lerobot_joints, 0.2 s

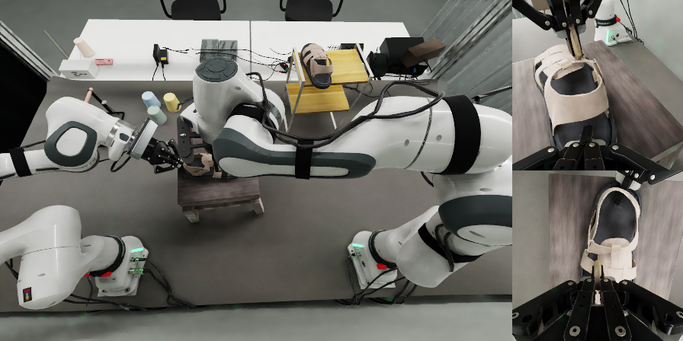R joints 42 16 26 -90 -3 112 -31, 256 98 349, -3 14 -99, 98 18 -1, 5. L joints -76 -52 51 -162 -18 141 87, 270 215 304, -20 -76 -62, -96 28 -2, 1. Camera -22 -8 932, 40 -3 -92, -2 -100 2
{"right_j1.pos": 42.2, "right_j2.pos": 16.3, "right_j3.pos": 26.3, "right_j4.pos": -89.6, "right_j5.pos": -2.6, "right_j6.pos": 111.5, "right_j7.pos": -31.4, "right_grip.pos": 5, "left_j1.pos": -75.7, "left_j2.pos": -51.6, "left_j3.pos": 50.9, "left_j4.pos": -161.9, "left_j5.pos": -18.2, "left_j6.pos": 140.6, "left_j7.pos": 87.1, "left_grip.pos": 1}

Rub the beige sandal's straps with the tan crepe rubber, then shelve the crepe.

{"right_j1.pos": 45.2, "right_j2.pos": 22.6, "right_j3.pos": 26.0, "right_j4.pos": -80.8, "right_j5.pos": -5.6, "right_j6.pos": 109.0, "right_j7.pos": -28.0, "right_grip.pos": 0, "left_j1.pos": -77.3, "left_j2.pos": -48.0, "left_j3.pos": 52.9, "left_j4.pos": -162.4, "left_j5.pos": -17.9, "left_j6.pos": 142.5, "left_j7.pos": 88.3, "left_grip.pos": 0}
